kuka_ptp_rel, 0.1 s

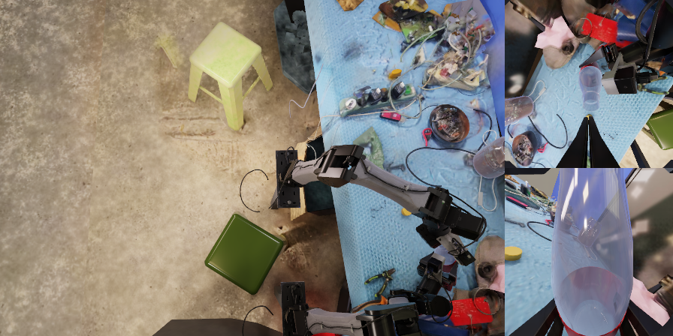R joints 6 126 54 65 -45 -40, 484 -53 92, 62 78 -8, 67 -48 56, 60. L joints -28 106 105 -57 4 32, 411 6 211, 43 -28 -86, -82 -52 -24, 3. Camera -133 -22 1290, 1 22 -97, 100 -2 0

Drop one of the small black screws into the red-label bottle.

R: GRIP(53.2)
L: PTP_REL {A1 -0.03, A2 0.23, A3 -0.11, A4 0.12, A5 -0.05, A6 -0.01}
L: GRIP(0.0)
